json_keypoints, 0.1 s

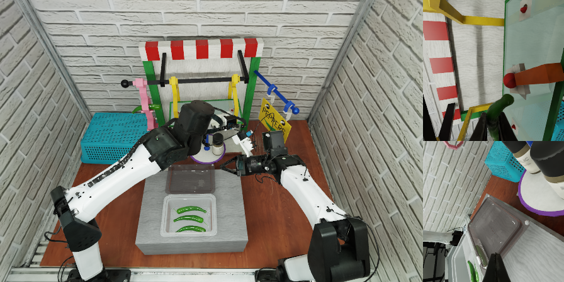R 307 -103 237, 18 90 -40, 49 -44 -75, 0. L 403 -17 406, 96 -6 -29, -29 -3 -96, 11. Camera -115 -57 903, 62 0 -78, 0 -100 1
{"right": {"points": [285.4, -210.8, 285.8, 301.6, -98.7, 244.9, 311.5, -107.4, 229.8]}, "left": {"points": [288.4, -9.7, 440.9, 398.6, -17.4, 391.4, 407.6, -16.6, 421.2]}}

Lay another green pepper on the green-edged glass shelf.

{"right": {"points": [285.6, -210.9, 285.9, 301.9, -98.8, 245.1, 311.7, -107.5, 230.0]}, "left": {"points": [294.0, -4.4, 432.6, 404.2, -12.0, 383.7, 412.4, -11.9, 409.8]}}
